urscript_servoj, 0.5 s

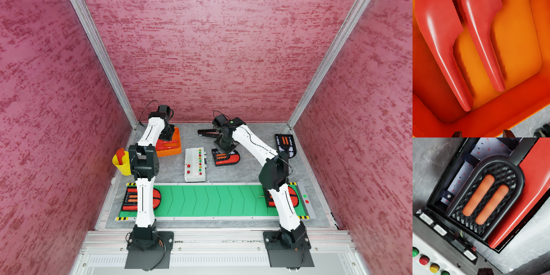R joints 34 133 132 -79 -1 79, 405 -30 136, 14 10 -99, -69 -70 -17, 0. L joints -3 135 127 -65 -1 -80, 527 277 107, 29 -1 -96, 93 -23 28, 31. Camera -120 67 892, 64 -1 -77, -1 -100 1
servoj([0.5954, 2.3218, 2.3051, -1.3768, -0.0142, 1.3740]) # right
rq_move(255) # right
servoj([-0.0519, 2.3591, 2.2183, -1.1372, -0.0088, -1.3900]) # left
rq_move(170) # left

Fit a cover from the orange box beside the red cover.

servoj([-0.0790, 2.4674, 2.3368, -1.2761, -0.0179, -1.7465]) # left
